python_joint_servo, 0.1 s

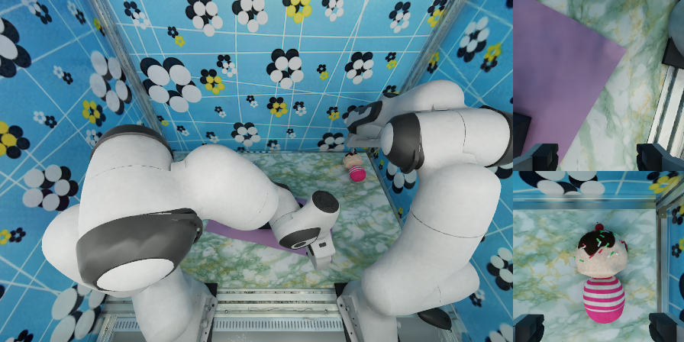R joints 12 23 -25 -116 13 136 24, 588 -431 173, 0 0 -100, 0 -100 0, 78. L joints -57 1 -12 -150 0 150 51, 156 -99 147, -1 1 -100, -96 -27 1, 56. Camera -114 66 881, 63 1 -77, 0 -100 -1
right.servo_j([0.203, 0.395, -0.432, -2.016, 0.229, 2.367, 0.421])
right.gripper.move(0.078)
left.servo_j([-1.000, 0.013, -0.202, -2.615, -0.008, 2.618, 0.890])
left.gripper.move(0.056)

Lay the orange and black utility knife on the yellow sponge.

left.servo_j([-1.194, -0.043, -0.277, -2.700, -0.024, 2.656, 0.829])
